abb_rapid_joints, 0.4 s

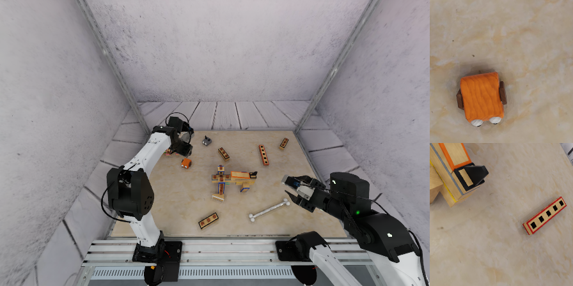R joints 11 34 55 -60 -11 -50, 186 -235 267, 70 32 -64, 70 -50 51, 57. L joints -9 106 94 -57 6 19, 427 222 169, 35 -16 -93, -47 -88 -3, 57. Camera -43 62 784, 65 0 -76, 0 -100 0
T_ROB_R: MoveAbsJ [11.3,34.2,54.5,-60.1,-11.0,-50.4], vmax, fine, tool0;
T_ROB_R: g_MoveTo 57.0;
T_ROB_L: MoveAbsJ [-8.5,105.7,94.3,-56.7,6.3,18.8], vmax, fine, tool0;
T_ROB_L: g_MoveTo 57.1;

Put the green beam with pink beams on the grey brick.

T_ROB_R: g_MoveTo 57.6;
T_ROB_L: MoveAbsJ [-1.8,105.7,89.0,-46.4,4.7,12.8], vmax, fine, tool0;
T_ROB_L: g_MoveTo 58.0;
